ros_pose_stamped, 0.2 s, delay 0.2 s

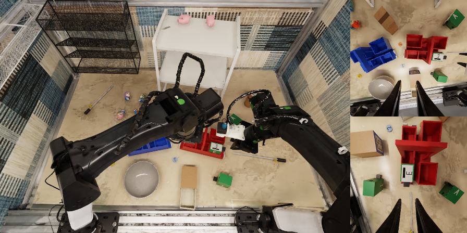R 257 -212 116, 7 35 -94, 98 -20 0, 29. L 256 -30 198, 25 -7 -96, -20 -98 2, 26. Camera -2 0 744, 52 1 -86, 0 -100 -1
right_pose: {position: {x: 0.2567, y: -0.2119, z: 0.1162}, orientation: {x: -0.763, y: -0.621, z: -0.140, w: 0.113}}
right_gripper: {position: 0.0288}
left_pose: {position: {x: 0.2557, y: -0.0299, z: 0.1976}, orientation: {x: 0.986, y: -0.097, z: 0.131, w: 0.021}}
left_gripper: {position: 0.0261}

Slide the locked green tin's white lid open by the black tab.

right_pose: {position: {x: 0.2491, y: -0.2093, z: 0.1138}, orientation: {x: -0.783, y: -0.598, z: -0.136, w: 0.104}}
right_gripper: {position: 0.0292}
left_pose: {position: {x: 0.2555, y: -0.0303, z: 0.1961}, orientation: {x: 0.987, y: -0.096, z: 0.129, w: 0.019}}
left_gripper: {position: 0.0259}
